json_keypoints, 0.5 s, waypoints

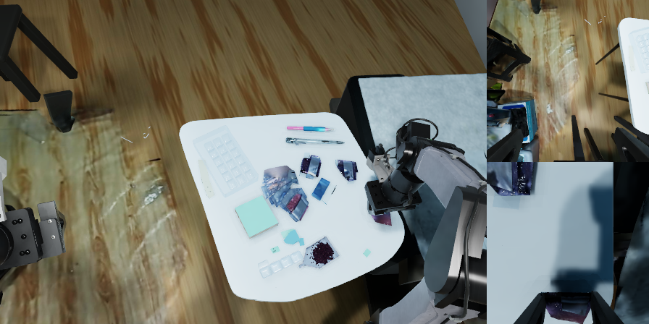R 271 -363 27, -3 1 -100, -7 -100 -1, 44. L 276 280 324, 48 1 -88, 1 -100 0, 92. Camera 69 11 816, 44 -10 -89, -22 -98 0
{"right": {"points": [274.5, -363.5, 147.1, 273.0, -330.7, 27.4, 268.8, -394.5, 27.0]}, "left": {"points": [218.4, 278.5, 429.2, 276.8, 223.7, 323.8, 275.3, 335.7, 324.2]}}

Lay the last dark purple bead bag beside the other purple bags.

{"right": {"points": [272.8, -361.5, 170.1, 273.8, -331.3, 50.1, 269.8, -391.9, 50.2]}, "left": {"points": [218.3, 278.4, 429.3, 276.8, 223.5, 324.0, 275.2, 335.5, 324.2]}}
